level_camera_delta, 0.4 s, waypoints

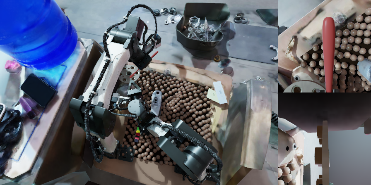R -99 653 272, -26 15 95, 3 -99 17, 6. L -29 579 342, 28 94 21, 62 -1 -78, 10. Camera 776, -9 94 32, 100 10 0

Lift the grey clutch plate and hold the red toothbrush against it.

R496537496492495492494 L501492505501499499490
